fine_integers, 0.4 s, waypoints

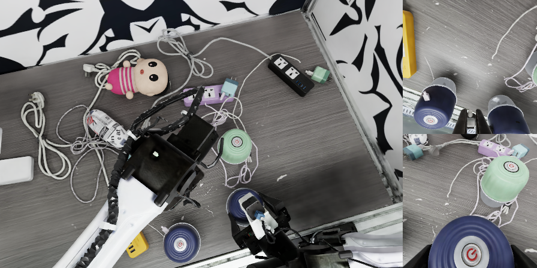R 145 -121 121, 78 20 -60, 32 -94 10, 82. L 227 23 182, 0 0 -100, 48 -88 0, 10. Camera 147 -4 772, 30 -9 -95, -26 -96 1
14494,-12149,12104,-27095,-5146,-13819,8189,22663,2281,18217,-30420,-7703,5,1014

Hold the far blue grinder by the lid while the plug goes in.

13372,-6310,13520,-24972,-6358,-13715,4161,22692,2305,18216,-30417,-7718,5,0
